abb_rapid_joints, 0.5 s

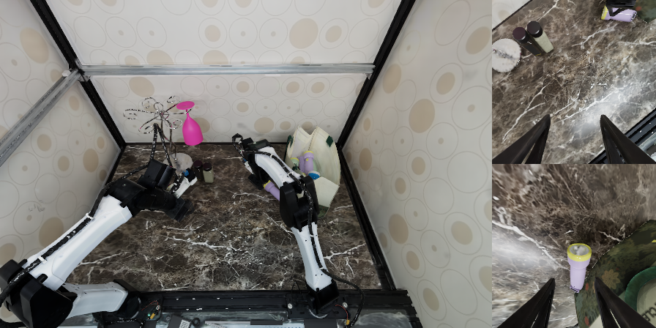R joints 25 135 123 -77 19 -16, 439 -161 80, 14 -29 -95, 63 -71 31, 57. L joints -30 75 70 -56 5 9, 271 140 199, 37 -30 -88, -63 -77 0, 71. Camera -120 -59 878, 64 -2 -77, -1 -100 1
T_ROB_R: MoveAbsJ [24.6,134.6,122.5,-77.3,18.7,-16.1], vmax, fine, tool0;
T_ROB_R: g_MoveTo 56.9;
T_ROB_L: MoveAbsJ [-30.3,75.1,70.0,-55.8,5.0,9.4], vmax, fine, tool0;
T_ROB_L: g_MoveTo 70.6;

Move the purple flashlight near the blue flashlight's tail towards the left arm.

T_ROB_R: MoveAbsJ [21.8,137.3,115.3,-65.1,18.9,-18.3], vmax, fine, tool0;
T_ROB_R: g_MoveTo 55.8;
T_ROB_L: g_MoveTo 69.8;
